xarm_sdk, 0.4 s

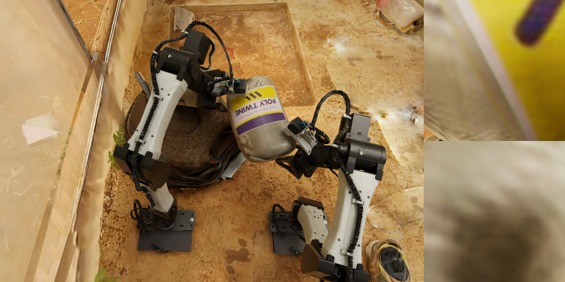R 133 -142 292, 41 62 -66, 79 -60 -8, 71. L 288 29 334, 16 -59 -79, -94 16 -30, 64. Camera -195 48 957, 48 3 -88, 2 -100 -2
right.set_servo_cartesian([133.3, -141.7, 292.2, -173.5, -48.1, 47.9])
right.set_gripper_position(642)
left.set_servo_cartesian([287.5, 28.6, 334.2, -159.0, -31.8, -110.8])
left.set_gripper_position(575)

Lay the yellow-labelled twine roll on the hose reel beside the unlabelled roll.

right.set_servo_cartesian([146.1, -131.6, 321.9, -180.6, -54.5, 56.5])
right.set_gripper_position(639)
left.set_servo_cartesian([245.2, 37.9, 354.1, -159.7, -37.4, -110.6])
left.set_gripper_position(569)
